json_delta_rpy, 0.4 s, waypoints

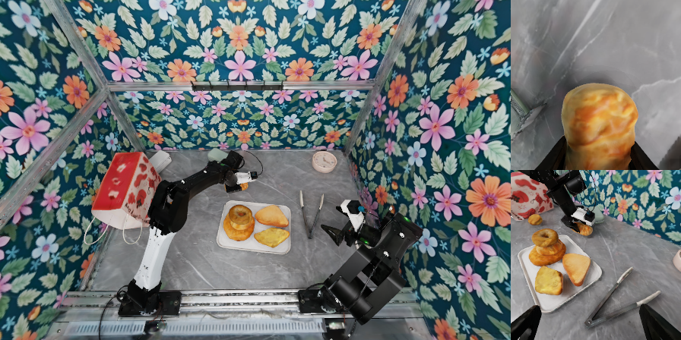R 216 -320 214, 66 67 -35, 71 -71 -1, 92. L 482 29 40, 37 -17 -92, -92 -19 -34, 52. Camera -115 -55 884, 63 -1 -77, -1 -100 0

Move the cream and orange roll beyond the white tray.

{"right": {"position": {"x": 0.0, "y": 0.0, "z": 0.2}, "grip": 1.00}, "left": {"position": {"x": -1.6, "y": -1.3, "z": -20.6}, "rotation": {"roll": 0.5, "pitch": 1.0, "yaw": 1.0}, "grip": 0.80}}
